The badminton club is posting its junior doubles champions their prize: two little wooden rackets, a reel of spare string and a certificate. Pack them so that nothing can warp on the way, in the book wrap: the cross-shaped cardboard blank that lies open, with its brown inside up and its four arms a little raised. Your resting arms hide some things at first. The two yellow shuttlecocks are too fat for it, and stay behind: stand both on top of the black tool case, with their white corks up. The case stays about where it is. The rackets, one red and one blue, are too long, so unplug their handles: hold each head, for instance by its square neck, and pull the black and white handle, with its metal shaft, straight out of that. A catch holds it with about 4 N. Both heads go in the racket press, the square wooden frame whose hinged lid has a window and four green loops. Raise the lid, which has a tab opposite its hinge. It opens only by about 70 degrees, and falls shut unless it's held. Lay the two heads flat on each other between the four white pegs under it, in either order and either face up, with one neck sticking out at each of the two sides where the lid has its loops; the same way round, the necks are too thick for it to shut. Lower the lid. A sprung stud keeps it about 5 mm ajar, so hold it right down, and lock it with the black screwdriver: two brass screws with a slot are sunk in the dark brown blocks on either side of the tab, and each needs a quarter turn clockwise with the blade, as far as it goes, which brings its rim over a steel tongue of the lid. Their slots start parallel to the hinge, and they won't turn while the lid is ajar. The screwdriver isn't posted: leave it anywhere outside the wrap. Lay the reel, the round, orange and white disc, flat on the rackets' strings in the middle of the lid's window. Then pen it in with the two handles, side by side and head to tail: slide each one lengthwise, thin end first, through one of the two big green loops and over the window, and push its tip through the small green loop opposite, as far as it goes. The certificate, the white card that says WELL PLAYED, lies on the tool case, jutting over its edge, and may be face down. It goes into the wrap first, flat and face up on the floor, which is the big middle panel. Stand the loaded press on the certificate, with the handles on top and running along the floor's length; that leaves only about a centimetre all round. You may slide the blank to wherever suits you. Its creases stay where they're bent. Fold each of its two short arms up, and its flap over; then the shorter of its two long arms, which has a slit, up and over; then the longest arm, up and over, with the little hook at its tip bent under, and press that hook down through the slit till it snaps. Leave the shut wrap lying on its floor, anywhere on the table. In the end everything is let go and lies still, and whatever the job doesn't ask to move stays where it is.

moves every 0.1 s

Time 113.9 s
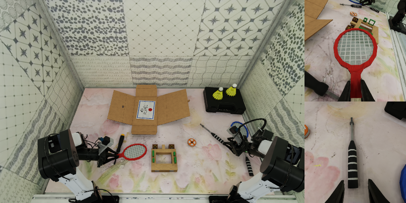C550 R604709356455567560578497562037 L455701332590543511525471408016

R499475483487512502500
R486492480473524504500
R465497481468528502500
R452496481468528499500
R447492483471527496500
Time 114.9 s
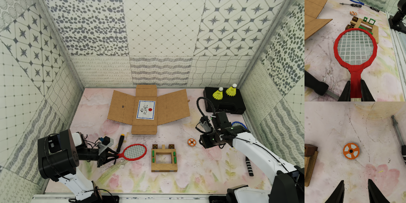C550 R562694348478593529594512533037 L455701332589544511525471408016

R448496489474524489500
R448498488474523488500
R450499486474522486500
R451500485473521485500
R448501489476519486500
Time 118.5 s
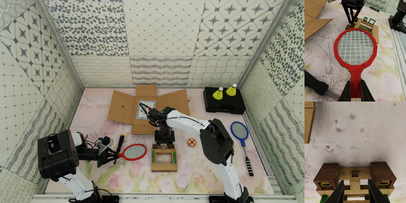C550 R515709349500599487600500500037 L455701332589544511525472408016

R499506499
R499506498
R499506498
R499504498
R498502500
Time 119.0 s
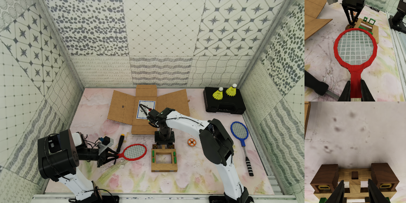C550 R515710348500599487600500500037 L455701332589544511525472408016

hold
hold
hold
R501500500500500500495
R501500500500500500495
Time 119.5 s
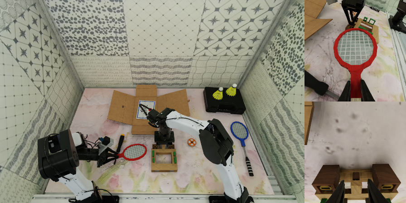C550 R514711348499599487600501500034 L455701332589544511525472408016

R501500500500500500495
R501499500500500500495
R500499500500500500495
R500499500500500500495
R500499500500500500495
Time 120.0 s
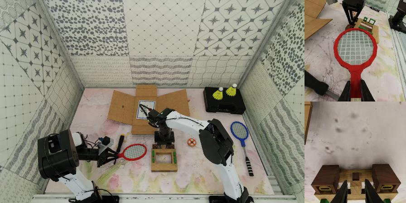C550 R514711348499599487600501500026 L455701332589544511525472408016

R500499500500500500495
R500499500500500500495
R500499500500500500495
R500499500500500500495
R500499500500500500495
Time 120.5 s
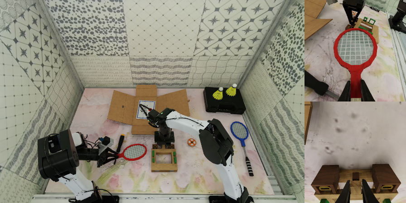C550 R514711348499599487600501500018 L455701332589544511525472408016

R500499500500500500495
R500499500500500500495
R500499500500500500495
R500499500500500500495
R500500500500500500508
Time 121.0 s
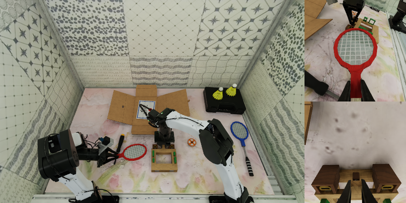C550 R514711348499599487600501500016 L455701332589544511525472408016

hold
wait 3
R499495509510502500500
R498490517519504499500
R499480515527504500500
R499471513532505500500
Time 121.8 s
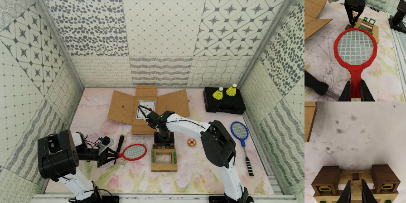C550 R514710348501600498600499500016 L455701332589544511525472408016

R500463510535505501500
R500460508536505501500
R501461505535505502500
R501461503535505502500
R502462501535506502500
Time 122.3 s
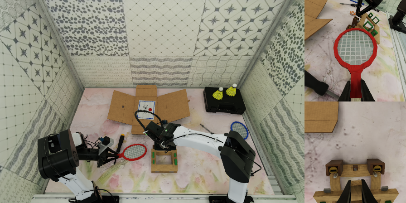C550 R514699345502594534600498499016 L455701332589544511525472408016

R503462498535506502500
R504464495535506503500
R504465493534506503500
R504469489532505503500
R504473486531504503500
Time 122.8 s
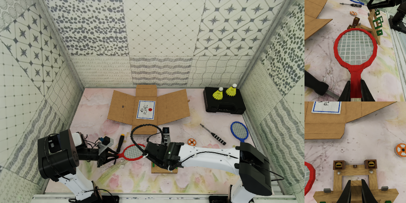C550 R514690338502575566600499499016 L455701332589544511525472408016

R503478482528502503500
R502483478526500502500
R502488480521500501500
R502492483517500501500
R503496490510500501500
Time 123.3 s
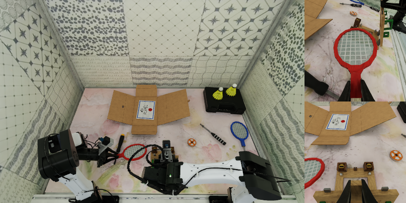C550 R514685329499555584600499501016 L455701332589544511525472408016

R504498497507501501500
R504500500504502501500
R504500501503502501500
R504500501503501500500
R504500501503501500500
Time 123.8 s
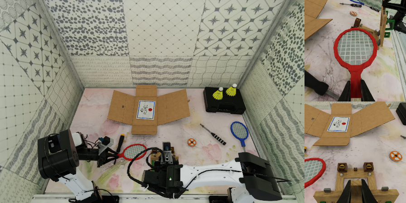C550 R514685328499552585600500501016 L455701332589544511525472408016

R504500501
R504501502
R504501501
R503501501
R502501500
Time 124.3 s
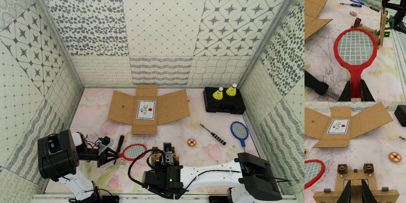C550 R514685329499550587600500500016 L455701332589544511525472408016

hold
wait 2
R500499495503500500500 L508504513506500502490
R501497491507500500500 L515507526512499504490
R501497492507500500500 L515507527513499504490
R500496492509501500500 L524502523514501502490
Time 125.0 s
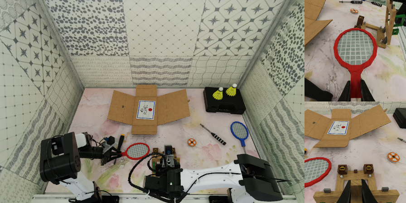C550 R515685327499547588600500501016 L459703336587547513524481405016

R499496493510501500500 L532499519515504501490
R499496492511501500500 L539497514515507501490
R499497495508501500500 L542497509513508500490
R499498498505501500500 L541497507510507500490
R499499500503501500500 L538499504508506501490
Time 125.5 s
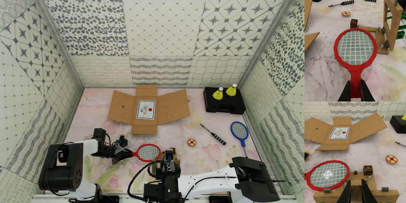C550 R515683324499538592600500500016 L475704335587548507512493401016

L535498503507504503490
R498500501 L530497504506502504490
R498500500 L525497505506501504490
L520497505506500504490
L516499504505500503490
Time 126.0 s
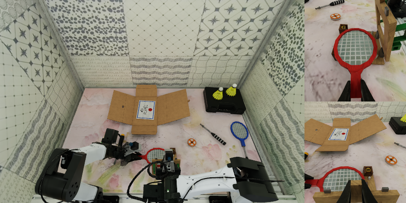C550 R515684324500537593600500500016 L485704331585552501504495400016

L514499504505500503490
L513498505505500502490
L511498505505500502490
L508497506506499501490
L507499505506499501490
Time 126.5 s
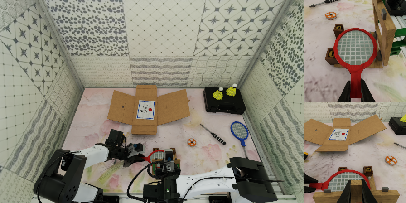C550 R515684324501537593600500500016 L489704330584555500503495400016

L507500503505499501490
L507501501505500502490
L506501502504500502490
L504501504504499501490
L503501505504499501490
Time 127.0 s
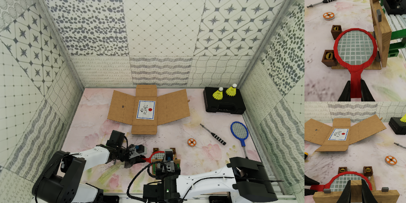C550 R515684324501537593600499500016 L490705328583556500502497400016

L502501506504499501490
L502500506504499501490
L502501506504499501490
L502500505503499501490
L501500505
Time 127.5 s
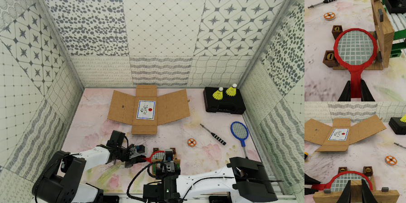C550 R515684324501537593600499500016 L490705329583556501502499400016

L501500503
L500500502
hold
hold
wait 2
L504504495500502499490
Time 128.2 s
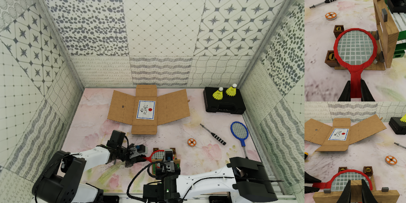C550 R515684324500537593600499500016 L491705330582557502503500400016

L508508491500503498490
L507512491500503498490
L504514494
L503512496497501500490
L504511495496500502490
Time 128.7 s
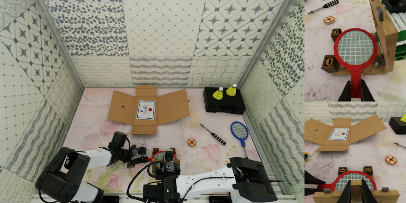C550 R515684324500537593600500500016 L493706329585553502499504400016

L502515494495500500490
L500518495495499499490
L500515497497499497490
L502508501500500494490
L501507501500500493490
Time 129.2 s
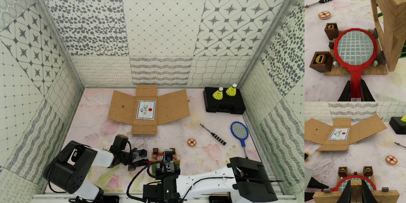C550 R515684324500537593600500500016 L494712327586552500500500400016

L501508500500501492490
L500508500500500492490
L500506500500500494490
L500503500500500496490
hold
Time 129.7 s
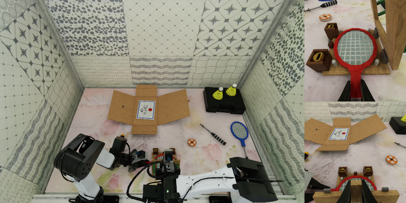C550 R515684324500537593600500500016 L494714327589546500500501400016

hold
hold
hold
hold
hold
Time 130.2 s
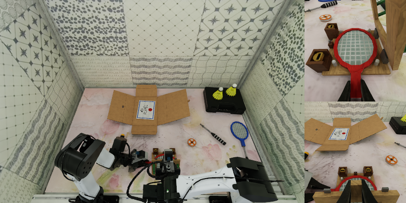C550 R515684324500537593600500500016 L494714327589545500500500400016

hold
hold
hold
L499500500500500500520
L499500500500500500520
L500500500500500500517
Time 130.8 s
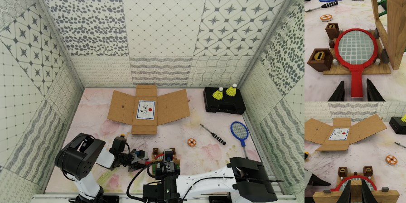C550 R515684324500537593600500500016 L494714328589545500500500400034

hold
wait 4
L486491499
L471481499
L468478499
L475482495499503500500
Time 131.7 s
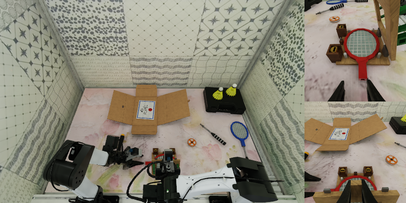C550 R515684324500537593600500500016 L486709330589545505504504400035

L484491488496505501500
L487495487495504501500
L489492491497503500500
L491491494498502499500
L491490496
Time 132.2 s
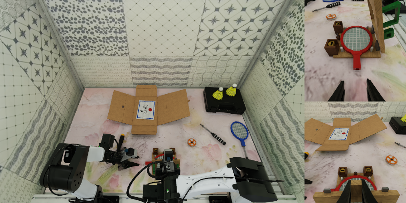C550 R515684324500537593600500500016 L481709328589546501501500400035

L492490497
L493489498
L496490498
L498491498
L499492499
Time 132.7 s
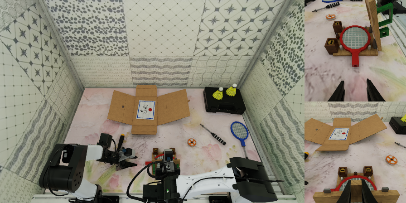C550 R515684324500537593600500500016 L479708327589546500500500400035

L499493501
L499492502
L500492502
L500494501
L500496500
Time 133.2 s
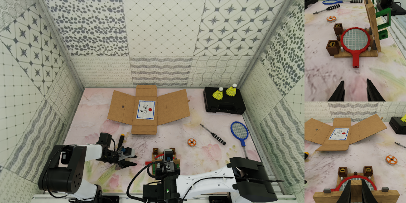C550 R515684324500537593600500500016 L479706327589545500500500400035

hold
hold
hold
hold
hold
R497509501490497498500
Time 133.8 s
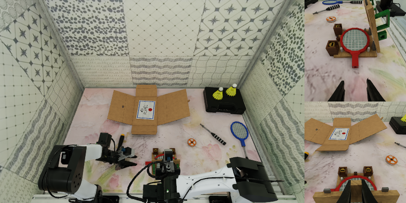C550 R515684324500537593600499500016 L479706327589545499500499400035

R494518501480494496500
R495521504472494496500
R496523507467494497500
R496524506465493497500
R497525504464493497500
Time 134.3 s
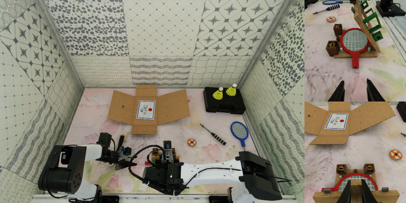C550 R515687331500558581600500500016 L479706327589545499500499400035

R497524502464493497500
R497524500464493498500
R497523501464493498500
R496521503465494499500
R495521504465494499500
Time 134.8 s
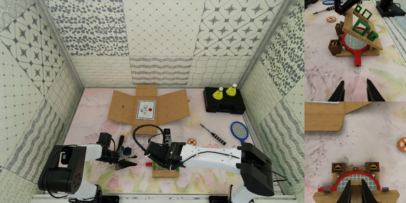C550 R516695337500584554600500500016 L479706327589545499500499400035

R495520503466494499500
R496520502467495499500
R496519501467495500500
R496519502468496500500
R496517504469497501500
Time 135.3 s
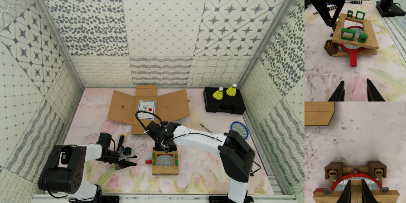C550 R515702344502598522600498500016 L479706327589545499500499400035

R495517506471498502500
R495518506473499502500
R495515503476499502500
R495513499478498502500
R497506492483498502500
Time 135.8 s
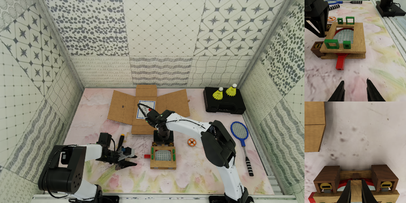C550 R513710352501600499600499498016 L479706327589545499500499400035

R498501488487498502500
R499497487490498502500
R500497487491498502500
R500497487491498502500
R500497487491499502500
